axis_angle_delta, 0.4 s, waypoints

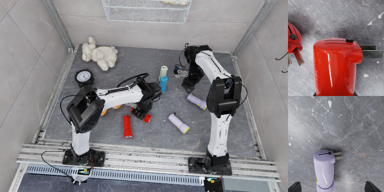R 395 -233 87, -10 -14 -99, 83 -56 0, 78. L 229 34 42, -1 2 -100, 87 -49 -2, 36. Camera -113 8 840, 50 3 -87, 6 -100 1

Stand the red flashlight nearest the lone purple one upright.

right position: 0.1 0.0 0.0; rotation: -0.26 -0.33 -0.91 0.2; gripper: 7.9
left position: 0.3 0.3 3.5; rotation: -0.49 -0.76 -0.43 0.8; gripper: 0.0
